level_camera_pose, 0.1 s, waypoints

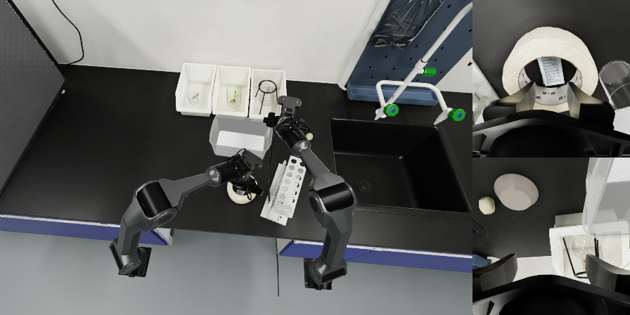R 203 770 604, 17 72 68, -97 -1 25, 82. L 41 871 382, 17 96 24, -83 0 56, 39. Camera 922, 2 87 50, 100 -2 0
R551692401517572568403499525082 L510718346517596524417500556039

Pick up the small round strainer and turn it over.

R558699402519582554406499535083 L510705345516596524417500556038
